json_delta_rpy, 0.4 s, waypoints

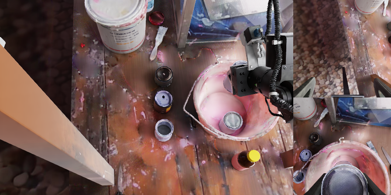R 431 -179 250, 55 21 -81, 36 -93 0, 55. L 278 349 316, 45 -3 -89, -1 -100 2, 94. Camera 89 6 863, 36 6 -93, 16 -99 0

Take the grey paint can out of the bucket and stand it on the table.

{"right": {"position": {"x": -136.6, "y": 97.9, "z": 17.2}, "rotation": {"roll": 0.5, "pitch": -0.4, "yaw": 17.1}, "grip": 0.46}, "left": {"position": {"x": -0.1, "y": -0.1, "z": 0.1}}}
